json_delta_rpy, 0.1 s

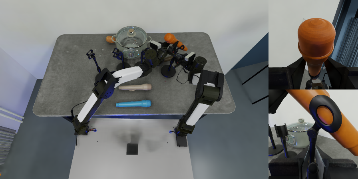R 460 -269 185, 77 64 -5, 64 -77 -3, 10. L 441 -238 311, 66 -70 27, -75 -58 32, 38. Camera -175 -23 888, 47 1 -88, 1 -100 -1

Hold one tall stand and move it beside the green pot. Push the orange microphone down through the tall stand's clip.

{"right": {"grip": 0.00}, "left": {"position": {"x": 0.7, "y": -2.1, "z": -2.5}, "grip": 0.00}}
